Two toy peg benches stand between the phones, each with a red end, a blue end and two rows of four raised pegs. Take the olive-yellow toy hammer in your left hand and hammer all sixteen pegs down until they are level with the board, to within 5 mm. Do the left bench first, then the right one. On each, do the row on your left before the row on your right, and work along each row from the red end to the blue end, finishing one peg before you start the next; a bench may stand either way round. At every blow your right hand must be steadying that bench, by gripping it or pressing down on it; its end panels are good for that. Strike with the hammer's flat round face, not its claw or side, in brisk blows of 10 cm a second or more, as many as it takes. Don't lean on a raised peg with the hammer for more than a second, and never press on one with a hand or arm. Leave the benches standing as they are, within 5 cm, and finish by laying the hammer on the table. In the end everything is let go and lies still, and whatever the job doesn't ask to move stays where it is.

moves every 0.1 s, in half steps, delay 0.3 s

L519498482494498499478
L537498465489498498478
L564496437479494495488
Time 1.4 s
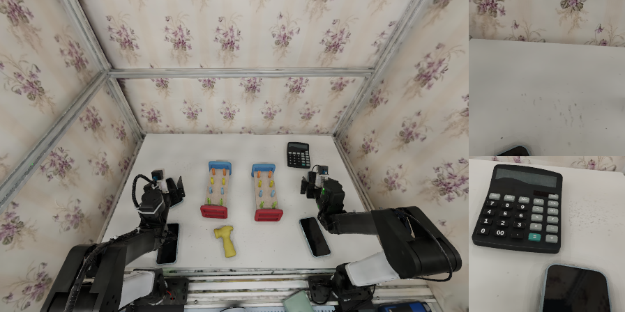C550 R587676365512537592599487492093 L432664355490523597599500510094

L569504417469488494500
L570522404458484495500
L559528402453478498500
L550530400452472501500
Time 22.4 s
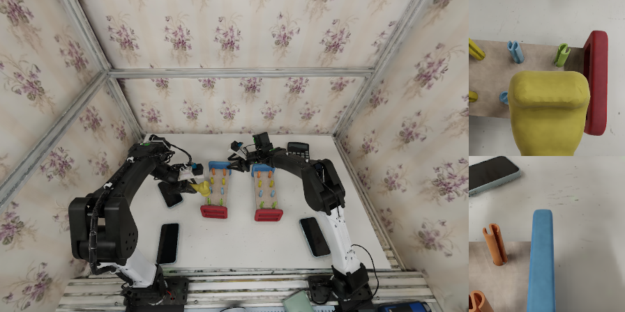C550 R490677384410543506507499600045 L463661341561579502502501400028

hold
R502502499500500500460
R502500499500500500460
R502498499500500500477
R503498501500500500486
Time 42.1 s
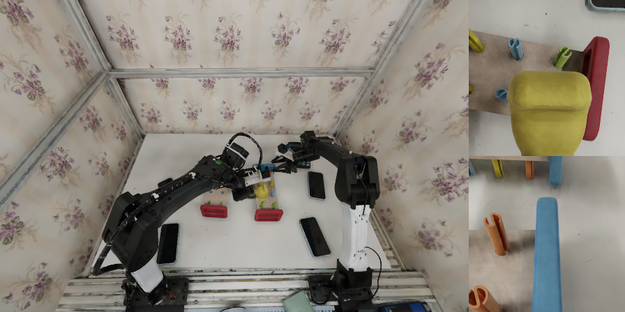C550 R542678381415552501500499600045 L517661336558581507518495402028

R500498500500500500460
R500498500500500500460
R500498500500500500478
R500498500502500499486
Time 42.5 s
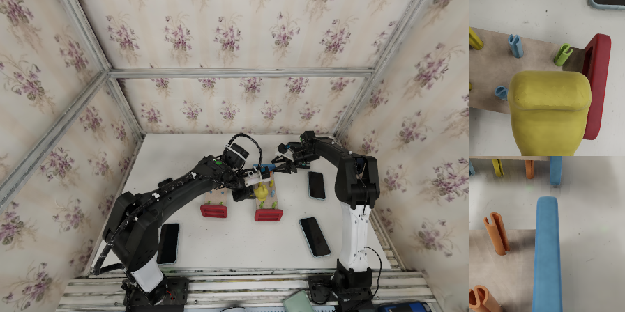C550 R542678381415552501500499600023 L517661336558581507518495402028

R500498500502500499486
R500498500502500499486
R500504500
R501508502
R501508502
R500508500
R502508499
R502508499
R502508499
R502508499
R502508499
R502508499
R502506499
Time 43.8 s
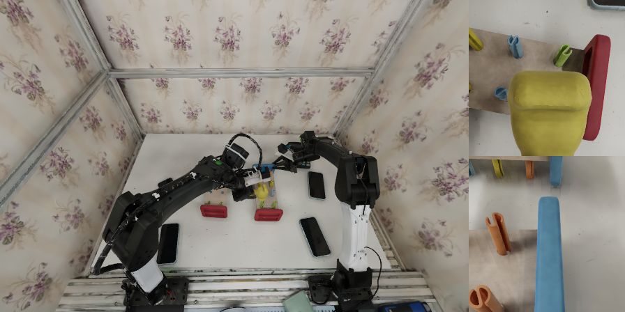C550 R542678381415552501500500600015 L517661336559581507518496402028

R502508499
R502506499
R502506499
R502506499
R502506499 L501564504
R502506499 L503630508501500502490
R502506499 L498646504
R502506499 L498628504
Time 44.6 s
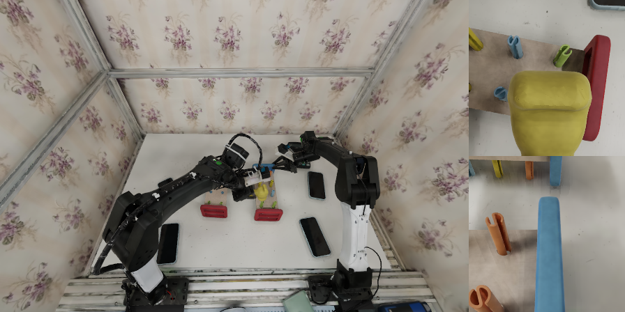C550 R542678381415552501501499600015 L518662336559580508518496402028

R502506499 L490606500
R502506499 L484592494496500508490
R502506499 L471466493495500513490
R502506499 L454350490494498519490
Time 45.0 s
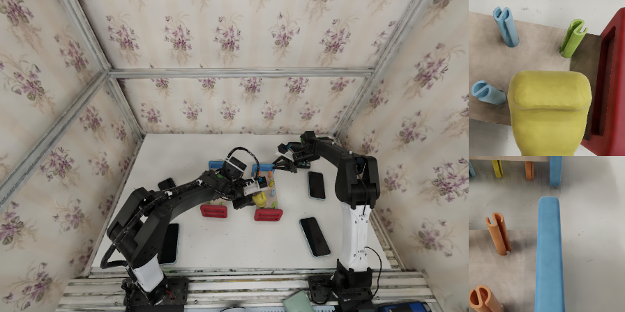C550 R542678381415552501501499600015 L519677337563577510517499402028

R502506499 L470358538496498519490
R502506499 L498390586507500510490
R502506499 L499540566502500511490
R502506499 L491680526490502517490
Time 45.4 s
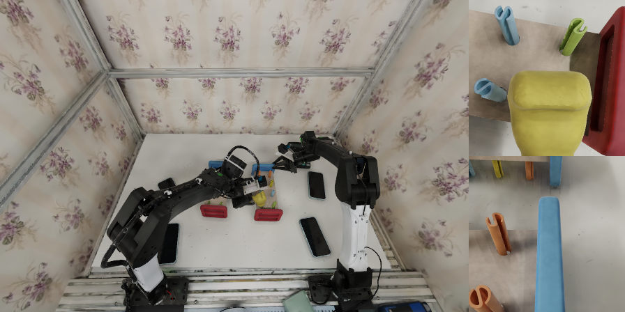C550 R542678381414552501501499600015 L518664339561579510518499402028

R502506499 L480712489485502517490
R502506499 L487658492496502508490
R502506499 L492596498
R502506499 L487588495498502508490
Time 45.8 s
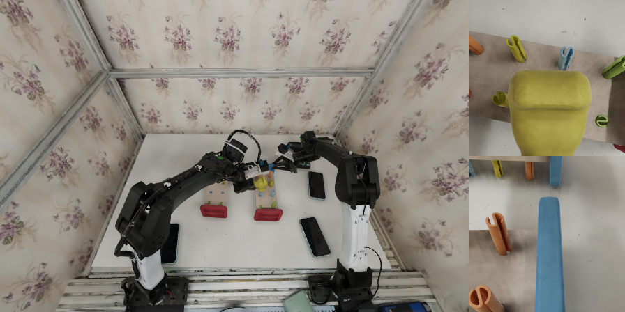C550 R542678381414552501501499600015 L518674347559580511518500402028

R502506499 L470466491495500513490
R502506499 L454350490491498518490
R502506499 L471356542491498518490
R502506499 L495386595498500508490
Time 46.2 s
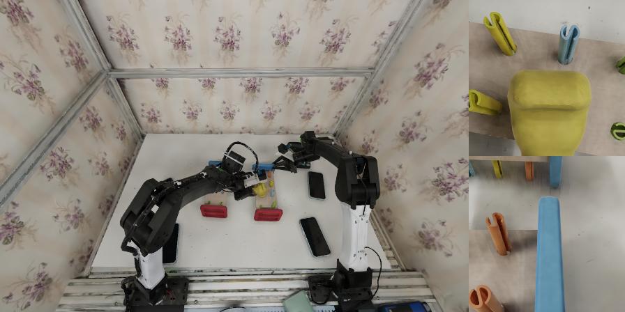C550 R542678381414552501501499600015 L520678348564575514517504402028

R500506500 L498534572496502508490
R502506499 L493688524481502515490
R502506499 L481730476474504518490
R502506499 L489670481488504508490
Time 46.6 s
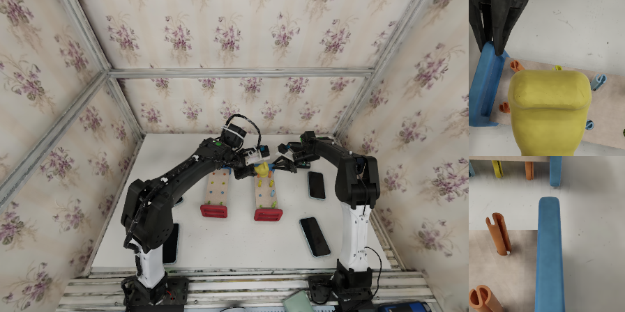C550 R542678381414552501501499600015 L520652363563574522520511403028

R502506499 L495600493
R502506499 L491590487496504505490
R502506499 L473466485492502513490
R502506499 L456348479488500518490
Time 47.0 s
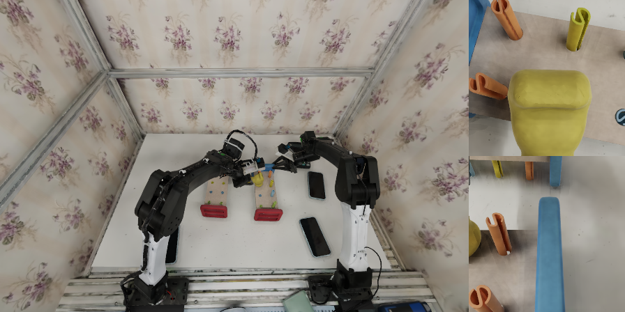C550 R542678381414552501501499600015 L518677361561578515519503402028

R502506499 L469356526488500518490
R500506500 L494390577497500509490
R500506500 L493476561491500508490
R502506499 L485566520477502516490
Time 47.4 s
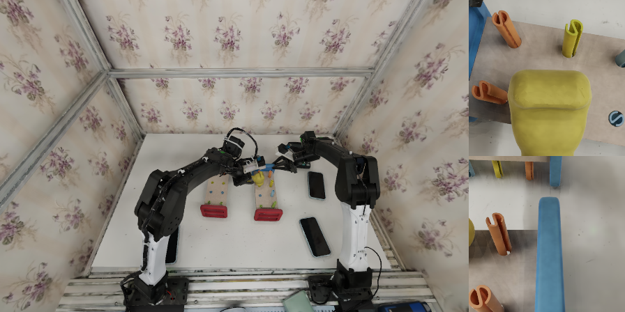C550 R542678381414552501501499600015 L518664363561578514518504402028

R502506499 L480652482471504518490
R502506499 L490674485483504511490
R502506499 L493664490493504505490
R500506500 L497632499
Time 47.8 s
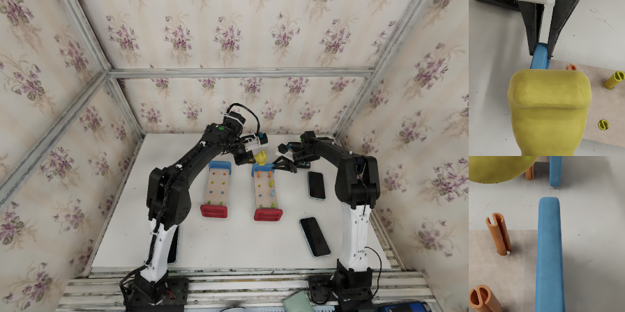C550 R542678381414552501501499600015 L518661372559580514519504402028

R500506500 L492606498
R500506500 L487594495500500507490
R502506499 L471464479495498513490
R502506499 L456340464491496518490
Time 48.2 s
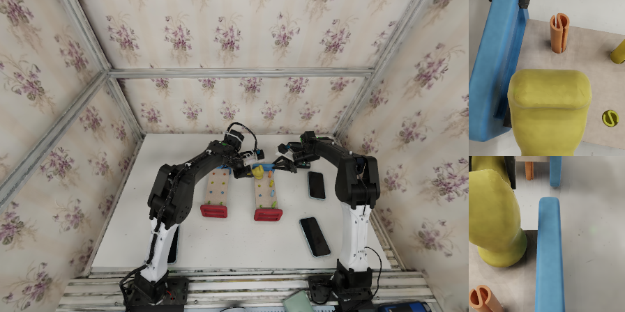C550 R542678381414552501501499600015 L519677371563576513517503401028

R502506499 L476332436492506517490
R500506500 L513344413503520505490
R500506500 L534408383503530501490
R502506499 L557462371501538502490
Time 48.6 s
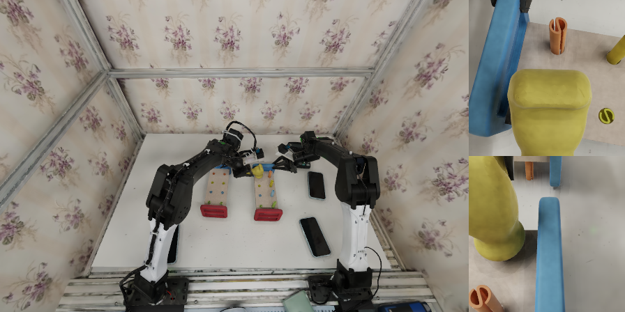C550 R542678381414552501501499600015 L518670370560579512518502402028

R502506499 L567492374500542500490
R502506499 L566492384504542495490
R502506499 L554484409506534491490
R500506500 L546476430508528487490
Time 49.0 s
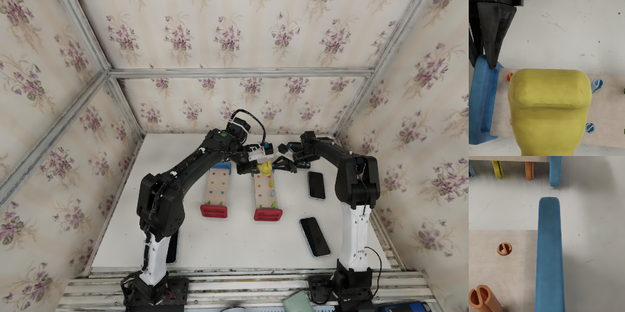C550 R542678381414552501501499600015 L524654356562578508505506400028

R500506500 L524486457504518492490
R502506499 L506502474499510498490
R502506499 L494512480497506502490
R502506499 L492516481495504506490
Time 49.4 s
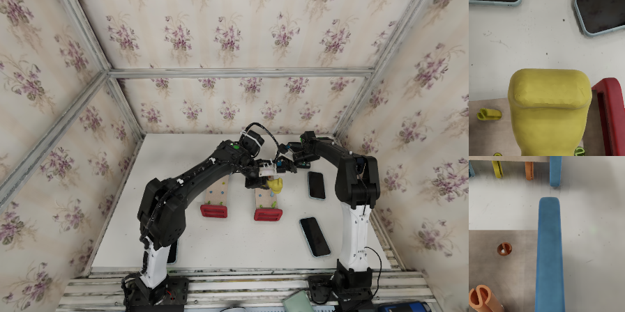C550 R542678381414552501501499600015 L532657342562579498489506401028

R502506499 L490516482495504506490
R500506500 L491514484495504506490
R500506500 L493512486495504506490
R502506499 L493510486496504505490
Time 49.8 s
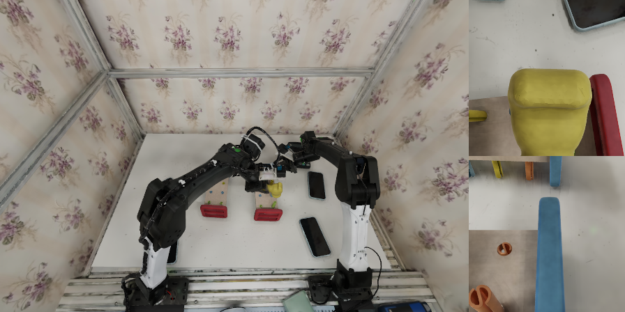C550 R542678381414552501501499600015 L531660341560580496488504401028

R502506499 L495508489496504505490
R502506499 L495508489498504504490
R502506499 L496506491
R500506500 L498506489
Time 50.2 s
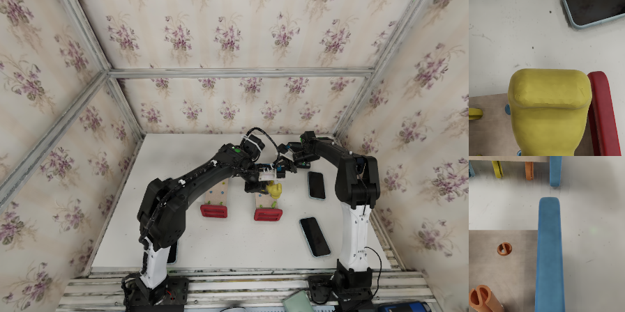C550 R542678381414552501501499600015 L530660340559580495488502401028

R500506500 L498506489
R503506501 L497504492
R502506499 L498504494
R500506500 L501502497
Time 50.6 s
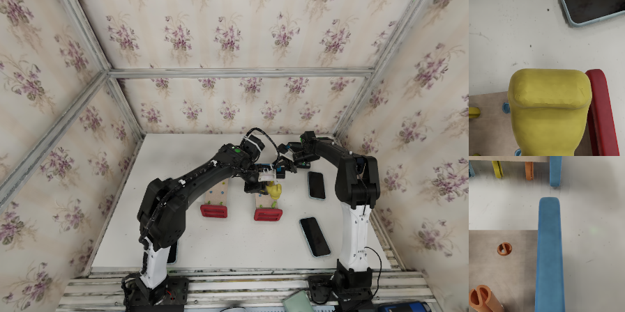C550 R542678381414552501501499600015 L530661339559581494487502401028

R501506502
R501506502
R502506499
R501506502
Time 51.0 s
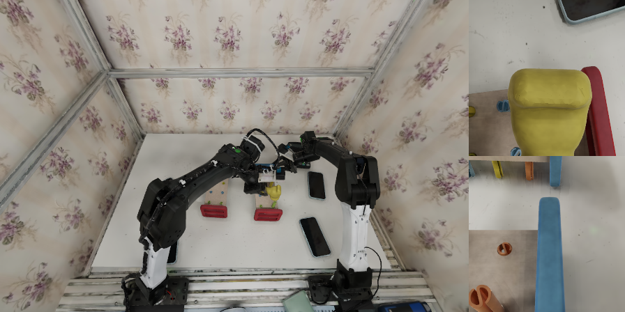C550 R542678381414552501501499600015 L530661339558581493487501401028

R501506502
R501506502 L502566503499500496490
R501506502 L505634507500500493490
R500504500 L499652503498500494490
L501626509503500493490
L496602508
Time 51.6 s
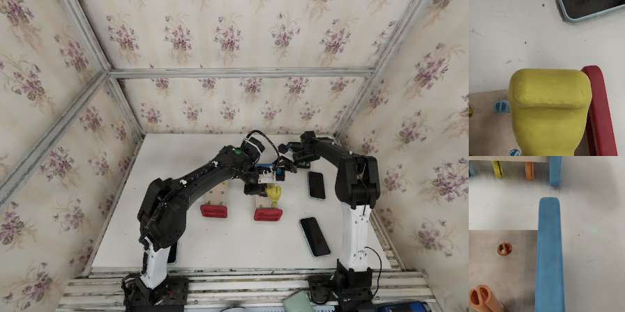C550 R542678381414552501501499600015 L529666338558581493486501401028

L488596503
L469468504497490509490
L452348504494482516490
L466354550494476516490
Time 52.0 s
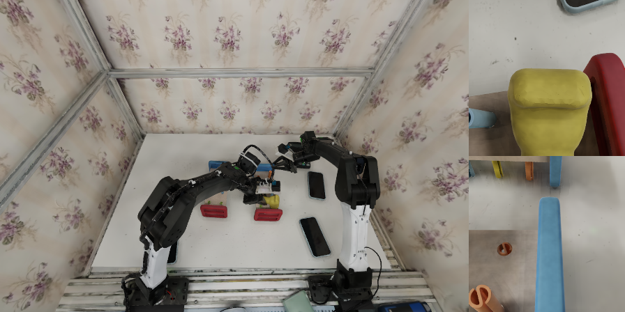C550 R542678381414552501501499600015 L532678338566575493484505401028

L496376593499474506490
L497512577498480504490
L489654541488484511490
L478712503481490515490
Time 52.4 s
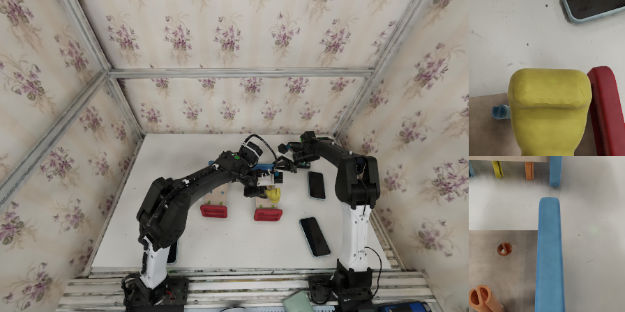C550 R542678381414552501501499600015 L531663342563578496488505401028

L483676504490492507490
L489608512500494500490
L485594506498494504490
L465470505495486511490
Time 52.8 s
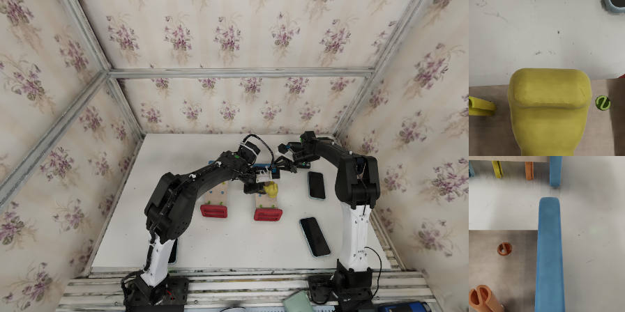C550 R542678381414552501501499600015 L531677348563578498494503400028

L446346503492478513490
L461356549492472513490
L489380597497472499490
L497512584498478497490
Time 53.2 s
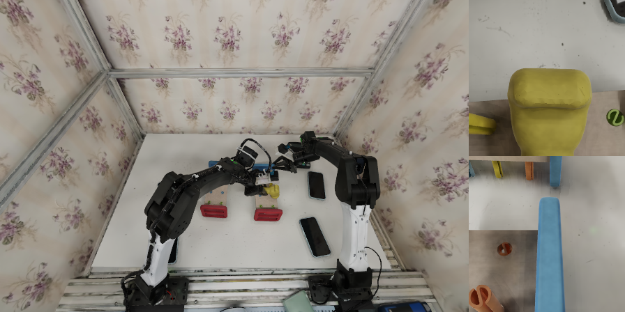C550 R542678381414552501501499600015 L532677348567574498493504400028

L491654547488486503490
L482716505481492511490
L488684503491494504490
L492616510
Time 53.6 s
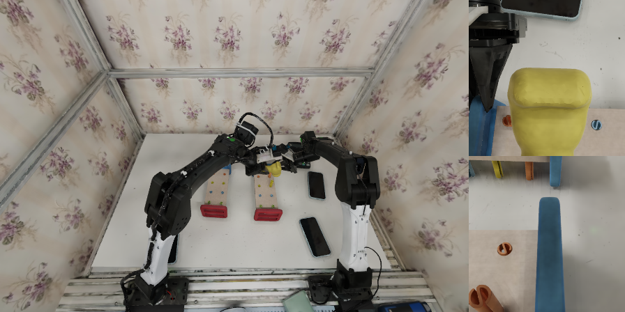C550 R542678381414552501501499600015 L531660360567573508504508400028

L486604505498494504490
L467476501501490512490
L449346496503488515490
L459356540507488514490
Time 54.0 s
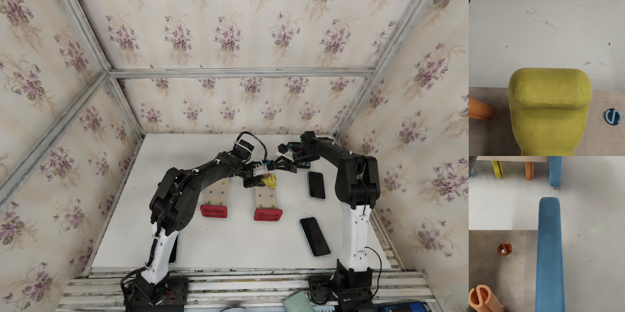C550 R542678381414552501501499600015 L532678360572569506503506400028

L488380586518492502490
L494440579515494497490
L485514549501494504490
L484618519490496510490
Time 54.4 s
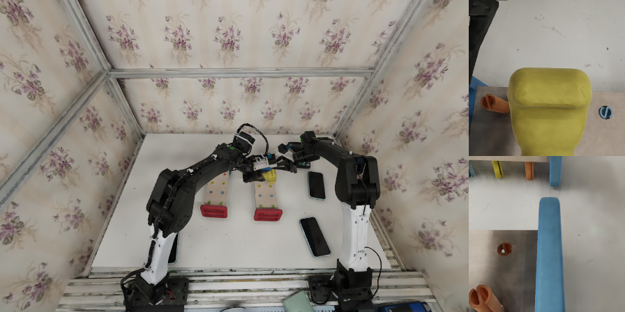C550 R542678381414552501501499600015 L530665362568572510505508400028

L492666513495498506490
L493672512
L495654518505498497490
L491626516
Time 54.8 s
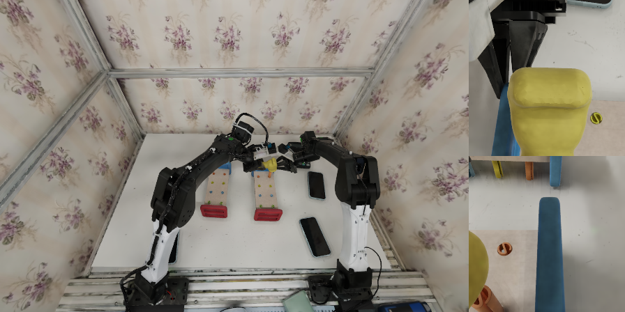C550 R542678381414552501501499600015 L530665369568572513507511401028

L486618515
L471472496497494509490
L455338480491492516490
R500504500500500500534 L444318451498482518490
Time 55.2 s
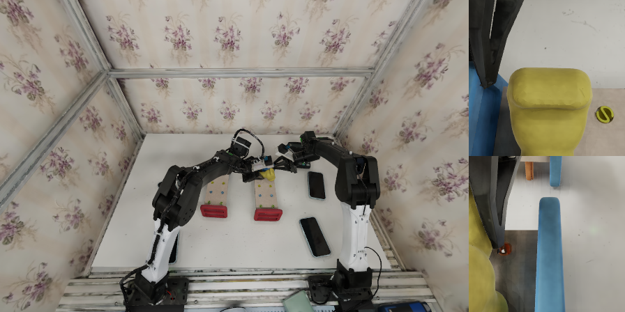C550 R542678381414552501501499600015 L531679369573567513505514401028

R500504500500500500534 L445314426514476510490
R499498498499500503526 L442378394527468504490
R497476502498500511500 L450452384528462502490
R508450504499502513513 L460500392532458500490
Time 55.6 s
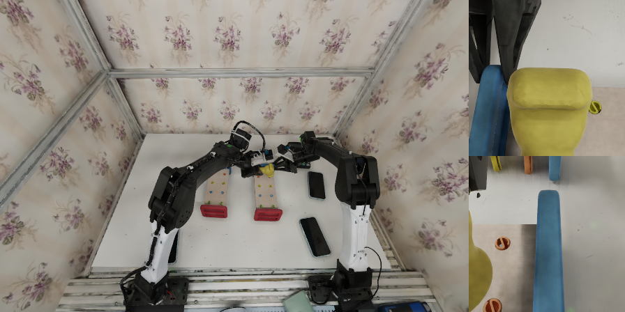C550 R542681381417555501500499600034 L527665366568572515508514401028

R519434504499502513513 L465500413538452496490
R534408503501500512507 L466474429549448491490
R550388502502502513500 L468454435555446484490
R550388499499502513500 L468454435555444482490
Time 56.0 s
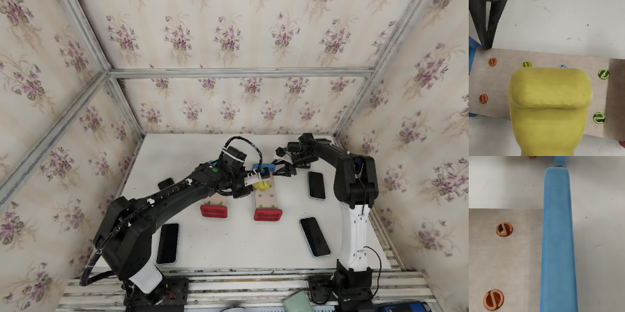C550 R543682380418558499499500600060 L516663338558576531519525405028

R543400488497500514500 L462466434552442481490
R520422484495498513500 L456504436551440482490
R503446483495498513500 L452532436548438482490
R495462486495500513500 L455552458541442479490
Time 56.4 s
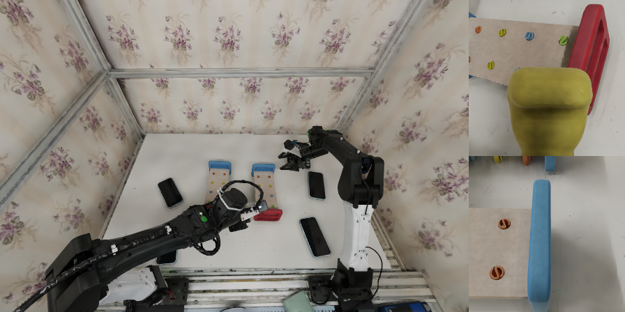C550 R550672383418558502500497600060 L512664320552568552529543415028

R494468492495502513500 L464554479535448476490
R494468495497502514500 L477534501530454472490
R494468495497502514500 L487516509524462471490
R493470497499502513500 L499488513519472470490
